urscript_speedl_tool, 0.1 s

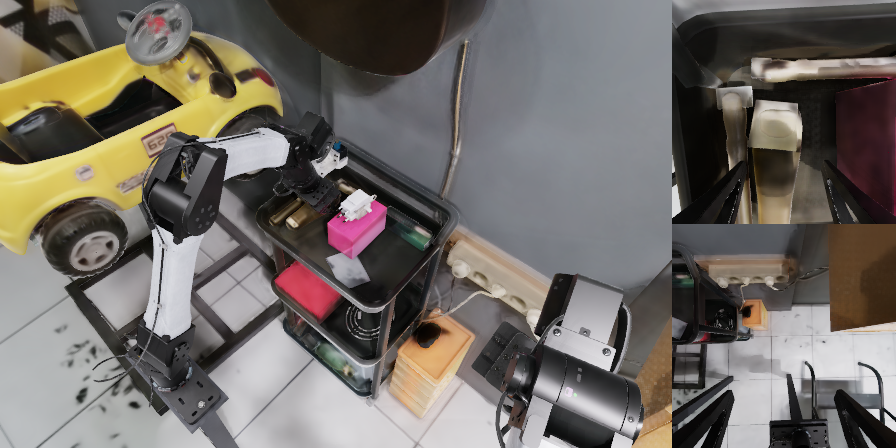R 244 562 199, 33 88 34, 72 -1 -69, 95. L -43 810 714, 24 94 25, 71 0 -70, 72. Camera 862, 0 78 62, 100 0 0

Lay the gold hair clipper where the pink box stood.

speedl(in_tool([0.000, 0.000, 0.000, 0.00, 0.00, 0.00]), a=5) # right
rq_move(0) # right
speedl(in_tool([0.000, 0.000, 0.000, -0.01, -0.04, -0.01]), a=5) # left
rq_move(60) # left
